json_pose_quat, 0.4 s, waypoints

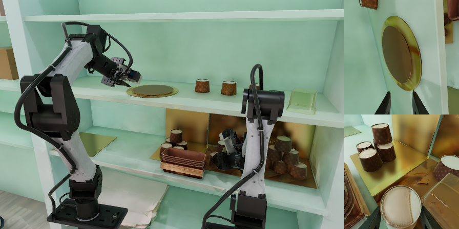R 361 -141 56, 68 63 -37, 67 -74 -5, 51. L 298 199 367, 75 -35 -56, -51 24 -83, 26. Camera -522 -154 553, 92 21 -34, 23 -97 0
{"right": {"position": [0.361, -0.141, 0.056], "rotation": [0.218, -0.777, -0.283, -0.518], "gripper": 0.051}, "left": {"position": [0.298, 0.199, 0.367], "rotation": [0.251, -0.473, 0.747, -0.393], "gripper": 0.026}}

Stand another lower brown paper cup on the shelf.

{"right": {"position": [0.346, -0.155, 0.082], "rotation": [0.215, -0.763, -0.299, -0.531], "gripper": 0.050}, "left": {"gripper": 0.027}}
